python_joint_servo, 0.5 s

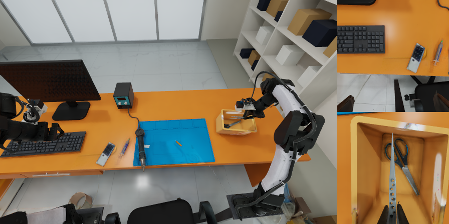R joints -17 121 114 -84 -19 -100, 402 -467 145, 9 32 -94, 99 -14 5, 8. L joints 13 77 99 -86 7 12, 268 441 312, 46 -1 -89, -1 -100 0, 92. Camera -78 -3 806, 64 -4 -76, -8 -100 -1
right.servo_j([-0.302, 2.118, 1.987, -1.458, -0.327, -1.739])
right.gripper.move(0.008)
left.servo_j([0.219, 1.338, 1.722, -1.495, 0.118, 0.212])
left.gripper.move(0.092)

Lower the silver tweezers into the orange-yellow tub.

right.servo_j([-0.351, 2.172, 2.088, -1.482, -0.392, -1.834])
right.gripper.move(0.000)
